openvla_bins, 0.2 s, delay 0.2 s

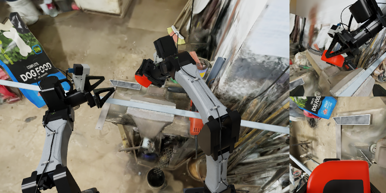R -4 -81 825, -56 14 82, 77 45 45, 66. L -141 -44 723, 85 -42 33, 52 49 -70, 92. Camera 906, -1 -50 -87

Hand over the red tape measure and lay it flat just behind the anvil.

144 124 132 136 163 114 166 128 128 128 128 128 128 255
